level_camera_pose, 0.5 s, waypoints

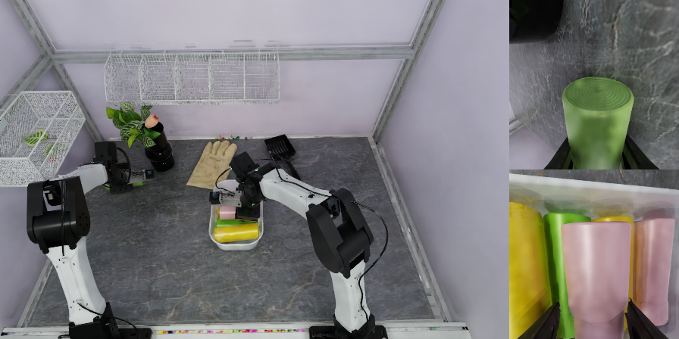R -46 789 475, -30 94 15, 0 -16 99, 55. L -470 844 637, -10 86 50, 18 51 -84, 40. Camera 871, 0 77 63, 100 1 0
R488697369470594515500484599055 L383711409490586550518551416040

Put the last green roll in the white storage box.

R501681367472594517506484598057 L384714409491587548519549415000
